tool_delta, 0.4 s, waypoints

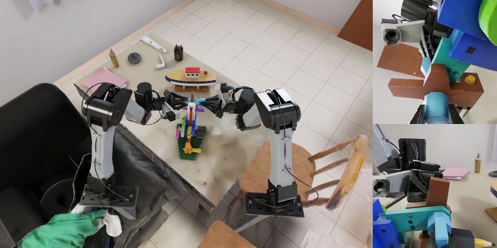R 70 753 577, -98 -2 18, 17 11 98, 10. L -7 755 582, 99 8 15, -2 94 -34, 24. Camera 857, 0 85 53, 100 1 0

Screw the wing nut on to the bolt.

R498498499500500591490 L499499500500500503476
